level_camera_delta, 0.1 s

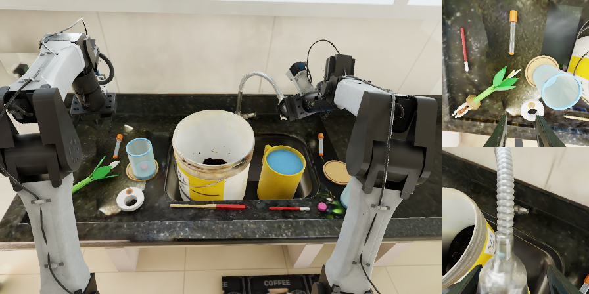R 222 494 667, -44 64 63, 84 4 54, 71. L -302 499 564, -3 99 17, 99 0 16, 32. Camera 702, 3 71 70, 100 -4 0

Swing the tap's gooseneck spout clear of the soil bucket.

R514502519503486500499 L500500500500500500499
